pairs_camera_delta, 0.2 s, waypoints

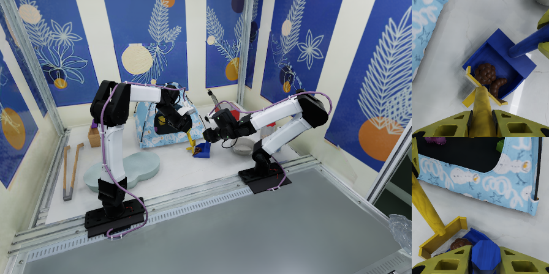R 6 -15 1038, -54 1 84, 78 -37 51, 16. L -90 -29 1034, 51 58 64, 62 28 -74, 14. Camera 670, 0 -84 -55

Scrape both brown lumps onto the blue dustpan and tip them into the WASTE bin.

R: rotation rx=+0.0 ry=+0.1 rz=+0.0 grip=-16 | L: position x=-24 y=+3 z=+7 rotation rx=-0.6 ry=-0.8 rz=+0.2 grip=-14
